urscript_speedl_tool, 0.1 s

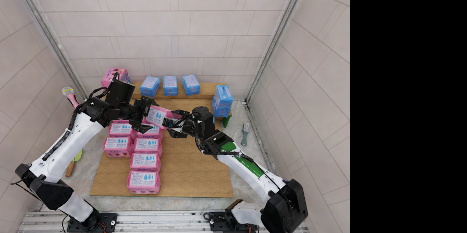R -26 563 445, -74 30 60, -28 67 -69, 69. L -96 532 444, 60 68 42, -30 68 -67, 92. Camera 860, -1 77 64, 100 1 0

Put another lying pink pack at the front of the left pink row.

speedl(in_tool([0.000, 0.000, 0.000, 0.00, 0.00, 0.00]), a=5) # right
rq_move(178) # right
speedl(in_tool([-0.003, 0.002, 0.030, 0.00, 0.00, 0.00]), a=5) # left
rq_move(0) # left
